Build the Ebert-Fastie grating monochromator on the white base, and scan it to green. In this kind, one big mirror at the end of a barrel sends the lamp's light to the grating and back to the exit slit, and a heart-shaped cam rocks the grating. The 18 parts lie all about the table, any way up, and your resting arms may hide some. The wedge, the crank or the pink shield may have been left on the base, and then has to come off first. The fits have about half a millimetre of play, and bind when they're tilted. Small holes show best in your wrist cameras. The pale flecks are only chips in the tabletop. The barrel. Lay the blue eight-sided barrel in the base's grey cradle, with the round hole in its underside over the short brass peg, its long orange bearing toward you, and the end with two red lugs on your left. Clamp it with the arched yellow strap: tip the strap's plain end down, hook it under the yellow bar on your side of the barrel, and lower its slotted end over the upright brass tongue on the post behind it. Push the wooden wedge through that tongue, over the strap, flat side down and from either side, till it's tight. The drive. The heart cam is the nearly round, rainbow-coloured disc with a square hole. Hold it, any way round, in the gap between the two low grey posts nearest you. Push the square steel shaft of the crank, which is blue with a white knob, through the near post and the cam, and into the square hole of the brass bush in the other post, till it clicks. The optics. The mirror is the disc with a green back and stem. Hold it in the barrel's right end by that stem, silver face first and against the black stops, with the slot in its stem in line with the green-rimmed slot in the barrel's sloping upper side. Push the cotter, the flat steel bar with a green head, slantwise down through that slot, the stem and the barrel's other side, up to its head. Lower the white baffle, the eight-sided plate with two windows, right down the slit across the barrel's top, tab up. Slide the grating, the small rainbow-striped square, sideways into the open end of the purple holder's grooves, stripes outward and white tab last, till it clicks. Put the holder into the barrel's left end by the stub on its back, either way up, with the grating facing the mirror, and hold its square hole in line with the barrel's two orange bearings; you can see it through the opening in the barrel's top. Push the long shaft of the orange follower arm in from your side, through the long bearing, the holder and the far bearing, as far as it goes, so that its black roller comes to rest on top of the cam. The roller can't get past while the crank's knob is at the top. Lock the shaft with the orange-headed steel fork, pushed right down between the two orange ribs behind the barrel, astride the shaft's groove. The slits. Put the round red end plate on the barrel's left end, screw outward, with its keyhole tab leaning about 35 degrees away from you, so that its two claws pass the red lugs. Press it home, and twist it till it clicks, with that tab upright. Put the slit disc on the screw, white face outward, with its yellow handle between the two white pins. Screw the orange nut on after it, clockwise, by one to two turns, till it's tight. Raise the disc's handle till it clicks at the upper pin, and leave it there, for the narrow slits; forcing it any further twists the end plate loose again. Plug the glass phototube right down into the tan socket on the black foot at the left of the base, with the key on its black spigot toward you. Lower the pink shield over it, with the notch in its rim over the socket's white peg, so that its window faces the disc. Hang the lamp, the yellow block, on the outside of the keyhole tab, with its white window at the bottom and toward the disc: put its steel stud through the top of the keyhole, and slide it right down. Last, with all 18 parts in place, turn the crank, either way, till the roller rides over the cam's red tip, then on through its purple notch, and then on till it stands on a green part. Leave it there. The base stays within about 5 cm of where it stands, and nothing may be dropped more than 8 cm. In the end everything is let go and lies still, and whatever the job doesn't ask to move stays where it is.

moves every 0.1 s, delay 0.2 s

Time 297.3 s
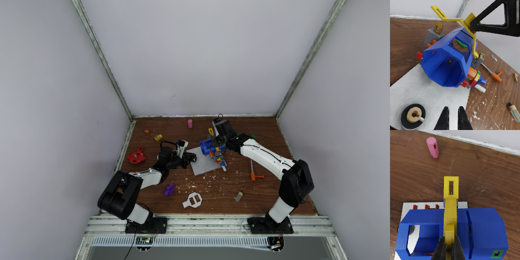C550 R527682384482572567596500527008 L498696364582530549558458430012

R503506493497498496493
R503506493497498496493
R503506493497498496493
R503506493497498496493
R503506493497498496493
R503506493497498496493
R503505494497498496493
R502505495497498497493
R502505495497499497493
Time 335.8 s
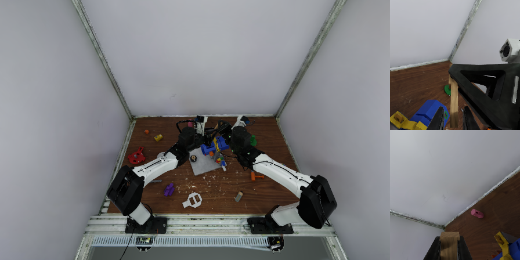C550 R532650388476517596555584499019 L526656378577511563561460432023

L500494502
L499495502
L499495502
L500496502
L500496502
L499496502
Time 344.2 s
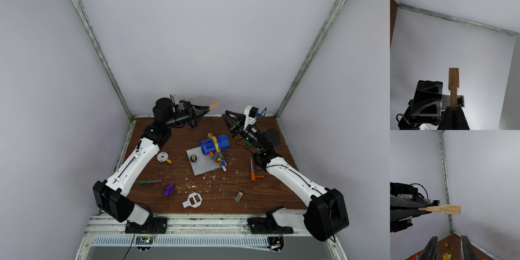C550 R530619370429466561561512578028 L514613371591502542493402518007

L500504500
L500503500
L500502500
hold
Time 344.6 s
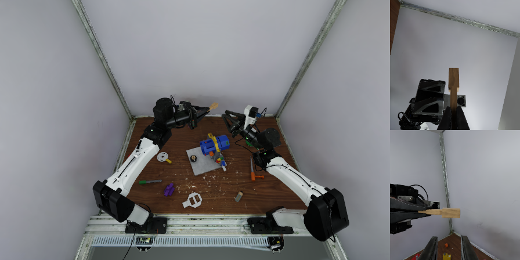C550 R530619370429466562561512578028 L514614371591503541494402520007

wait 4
R496497503499500500518
R492495506499501500518
R489493508499501500510
R489495510498502500500
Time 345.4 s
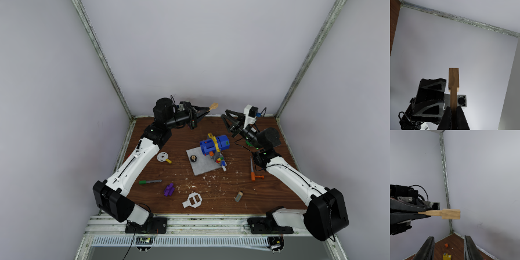C550 R530618370429466561561513578040 L514614371591503541494402521007

R493498508
R495499508
R496500507
R495499508
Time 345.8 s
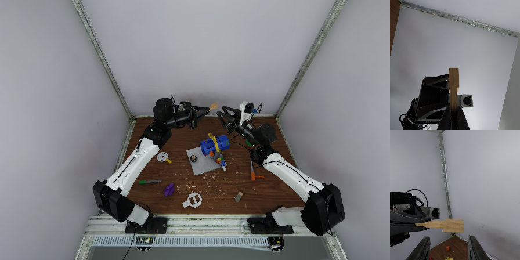C550 R526616373429467562561514578045 L514614371591503541494402521007

R494498507
R495498505
R495498505
R495498505
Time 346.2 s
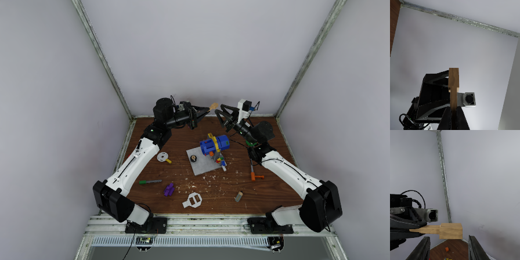C550 R524615375430467563562515577045 L514614371591503541494402521007

R496499505
R497500503
hold
hold
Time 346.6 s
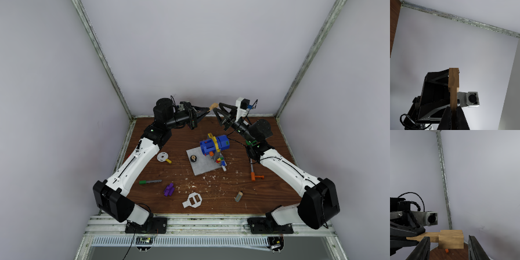C550 R522614376430467563562515577045 L514614371591503541494402521007

hold
hold
hold
hold
hold
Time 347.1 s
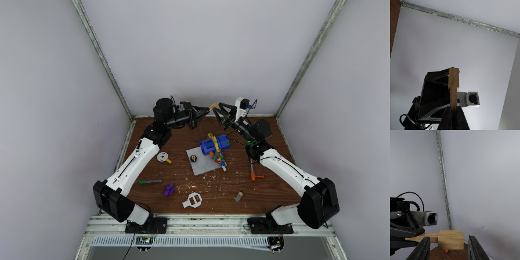C550 R522614376430467563562514577045 L514614371591503541494402521007

R500501500500500500471
R500501500500500500471
R500500500500500500485
R500500500500500500490
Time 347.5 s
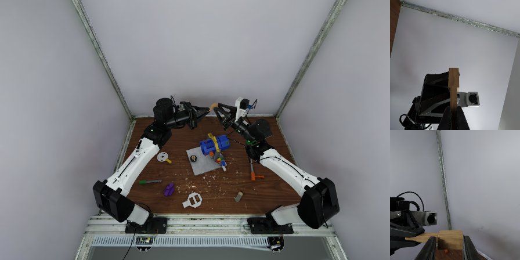C550 R522614377430467563563514577030 L514614371591503541494402521007

R500500500500500500490
R500500500500500500490
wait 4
R500500500500500500519
R500500500500500500519
R500500500500500500513
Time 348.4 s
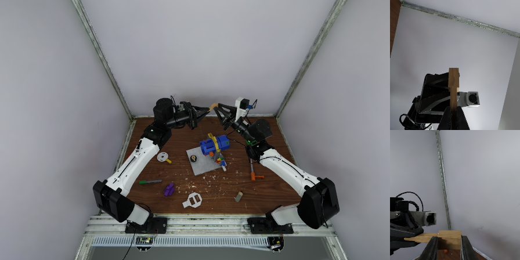C550 R522614377430467564563514576030 L514614371591503541494402521007

R500501500
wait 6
R505503495501499500500
R510506491
R510507491
R513505488
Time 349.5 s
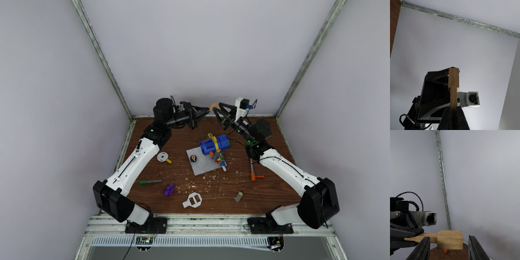C550 R522615377430468564563514576045 L514614371591503541494402521007

R515499485503498501500
R516498484503498501500
R512497486503498501500
R510497488502497501500
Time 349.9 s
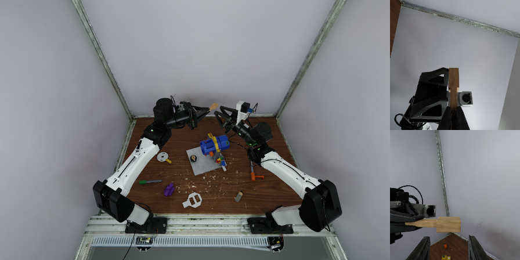C550 R524618375430469564563514576045 L514614371591503541494402521007

R510499489502497501500
R511501489
R511501487
R511500487501498502500
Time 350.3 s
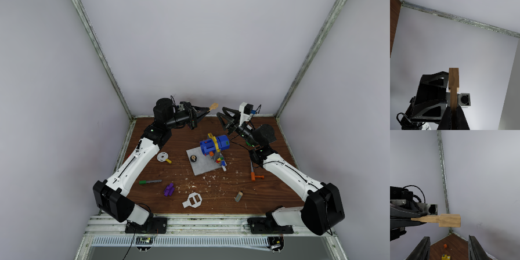C550 R527619373429468563563513577045 L514614371591503541494402521007

R509499488
R507498491
R506498493
R505498494
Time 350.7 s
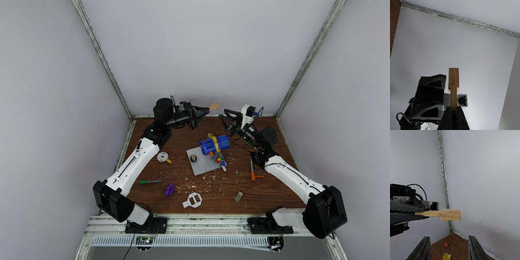C550 R528619371429467562562513577045 L514614371591503541494402521007

R505499494
R505499494
R505499494
R505499494
R505499494
R504498495
R502498496
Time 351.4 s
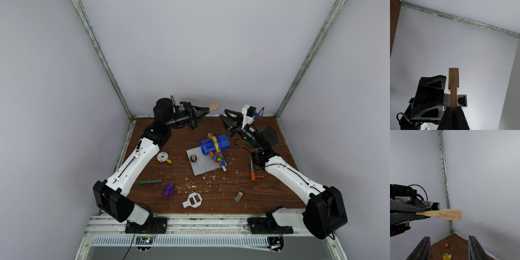C550 R529619371429467562562513578045 L514614371591503541494402521007

R501499498
hold
hold
hold
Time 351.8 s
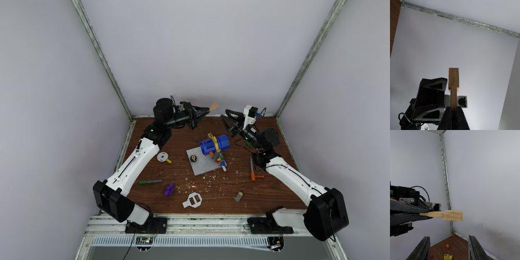C550 R529619370429466561561513578045 L514614371591503541494402521007

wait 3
R497498503
R493496507
R490494511499501500500
R487492515
R487493515
R487496514
R488498513497502499500
R488498513498502499500
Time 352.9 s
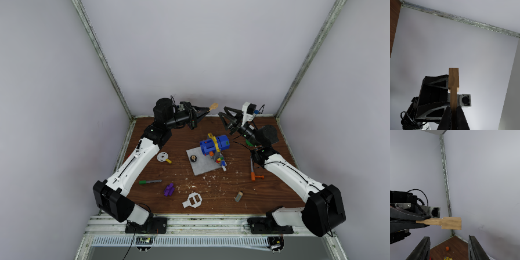C550 R528616372429465561561513578045 L514614371591503541494402521007

R490498511
R490499511
R489499512
R489498511
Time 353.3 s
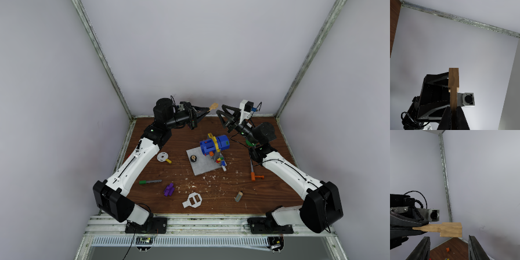C550 R526615374429466561561514578045 L514614371591503541494402521007

R491499509
R494500508
R495500507
R495500507
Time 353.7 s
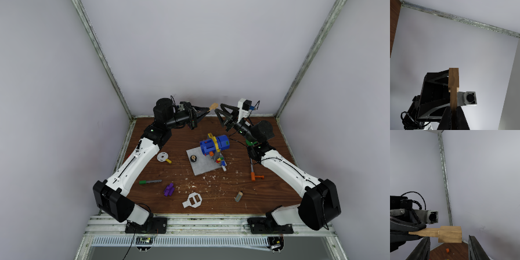C550 R524615375429466562561514578045 L514614371591503541494402521007

R494500507
R494500507
R495501505
R496501504
R497501503
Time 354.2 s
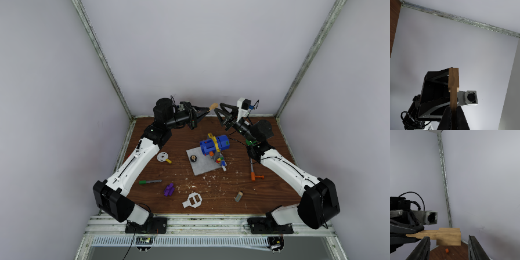C550 R524615376429467562561514578045 L514614371591503541494402521007

R497500503
R496501503
R496500503
R497500503
R497500503
R497500503
R496500503
R496500503
R497500503
R497501502
R498501502
R498500502
R498501502
R498501502
R498500502
R498501502
R498501502
R497501502
R498500502
R498501502
R498500502
R497501502
R498501502
R498501502500500500471
R498500502500500500471
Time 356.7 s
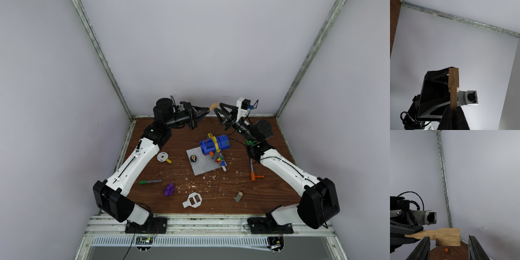C550 R523615377429467562562514577045 L514614371591503541494402521007

R497500502500500500485
R497501502
R498500502
R498500502
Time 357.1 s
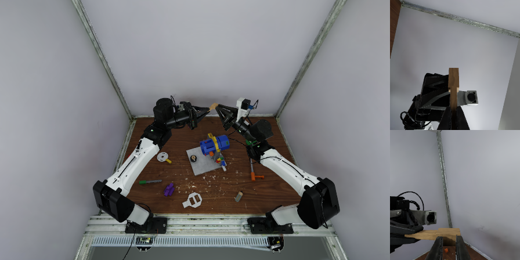C550 R523615377429467563562514577017 L514614371591503541494402521007

R498500502
R498500502
R498500502
R498500502
R498500502
R498500501
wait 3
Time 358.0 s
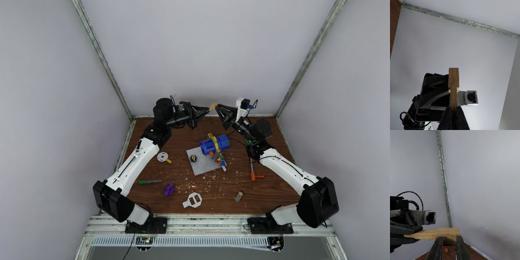C550 R523615377429467562562514577017 L514614371591503541494402521007

R499500500500500500529
R499500500500500500529
R499500499500500499516
hold
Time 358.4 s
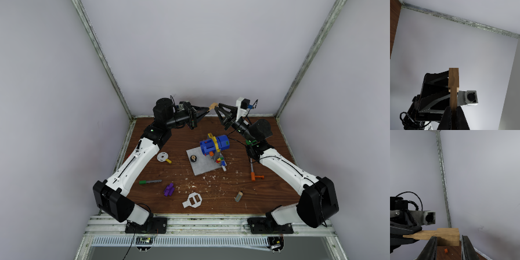C550 R523615377430467563562515577037 L514614371591503541494402521007

R501498499
R501498499
R501498499
R501499499
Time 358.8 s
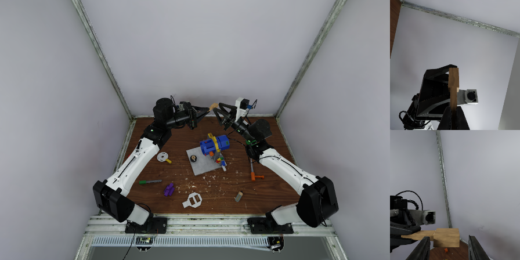C550 R523615377429467563562514577045 L514614371591503540494402521007

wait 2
R501499499
R501499498
R501499498
R501498498
R501498498
R501498498
R501498498
R501498498
R501498498
R506500494
R511503489
R514505486501499501500
R516507485
R514506487
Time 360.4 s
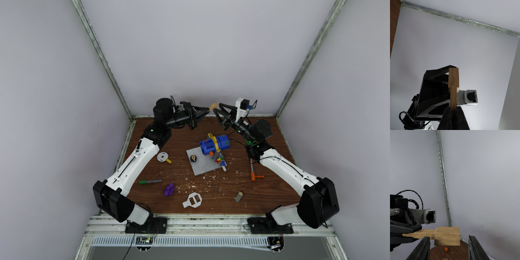C550 R523616376429468563562514577045 L514614371591503540494402521007

R510505491
R508504491501498500500
R508504491
R510505490
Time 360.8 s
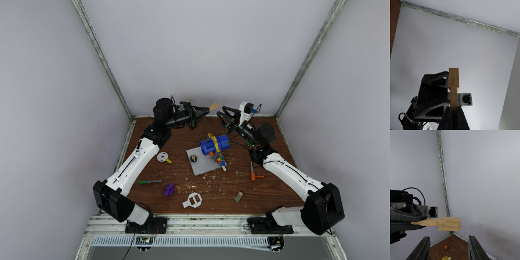C550 R526617373430467563562514577045 L514614371591503540494402521007

R510505490
R509505490
R507504492
R505504494
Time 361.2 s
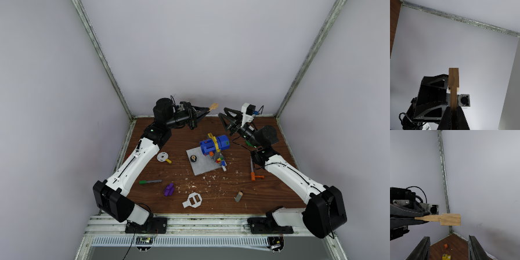C550 R528618372429467563562513577045 L514614371591503540494402521007

R504504496
R504504497
R504504497
R504504497
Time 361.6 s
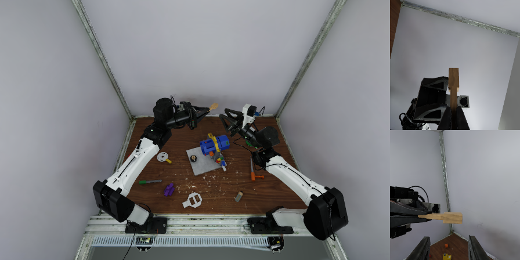C550 R529618371429467562562512578045 L514614371591503540494402521007

R504504497
R504504497
R503503497
R501500497
R501499498
hold
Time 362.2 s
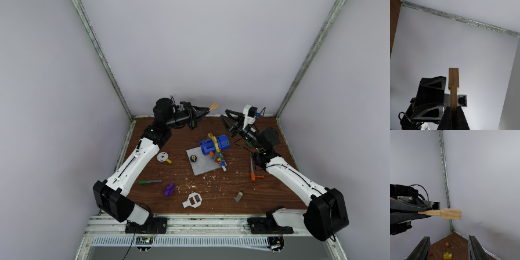C550 R529619370428467562561513578045 L514614371591503540494402521007

hold
hold
hold
R507502498505503495485 L497508503502500505494
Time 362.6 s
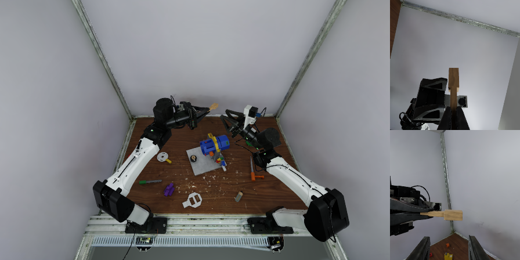C550 R530618370428467561561513578045 L514614371591503540494402521007

R513503494510505489485 L493515505504501510494
R514505494514507485491 L496529510505501514494
R510506496515507482500 L501537514505502516494
R504509499511505484500 L503531512505502513494
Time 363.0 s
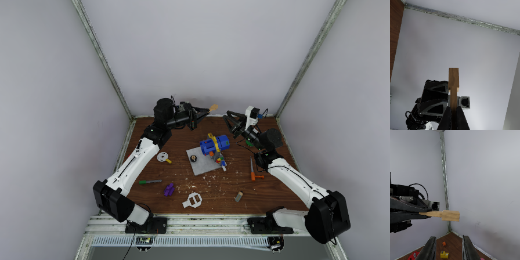C550 R533619369429467562563507577031 L514617371591507540499402519007

R502515503510506483500 L506532511505502512494
R502517503511507482500 L509531510506502510494
R501515503509506485500 L507523508505502508494
R502514503511506484500 L505518506503501505494
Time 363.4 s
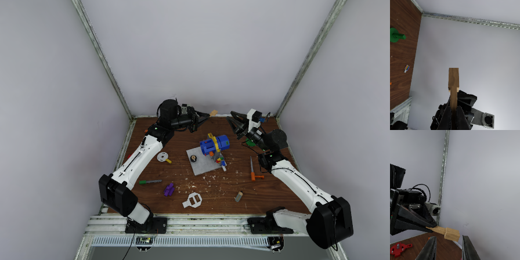C550 R535620368428468561567487573031 L516628375590518539513402516007

R503514503513506482500 L502511503501500503494
R504517504515507480500 L500505501
R503517504516507478500 L500503501
R502518504516507478500 L500503501
